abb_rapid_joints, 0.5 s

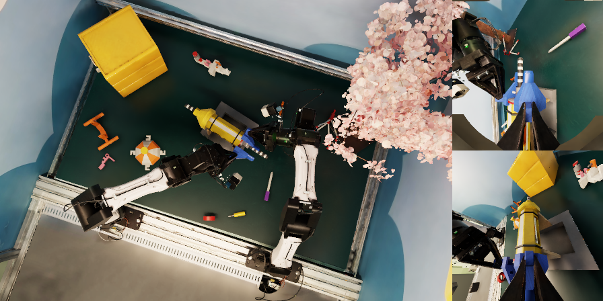R joints 9 126 103 -60 -69 -34, 415 -84 160, -9 93 -35, 69 -19 -69, 12. L joints -45 95 65 -7 8 68, 318 -46 159, 46 -64 -61, -69 18 -71, 12. Camera 173 -67 1404, 12 4 -99, 30 -95 0
T_ROB_R: MoveAbsJ [8.6,125.5,103.3,-59.9,-68.8,-33.6], vmax, fine, tool0;
T_ROB_R: g_MoveTo 11.8;
T_ROB_L: MoveAbsJ [-45.0,94.7,64.7,-7.4,7.5,68.0], vmax, fine, tool0;
T_ROB_L: g_MoveTo 11.8;

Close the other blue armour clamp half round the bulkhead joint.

T_ROB_R: g_MoveTo 0.0;
T_ROB_L: MoveAbsJ [-44.1,95.0,64.5,-6.4,8.6,69.2], vmax, fine, tool0;
T_ROB_L: g_MoveTo 0.0;
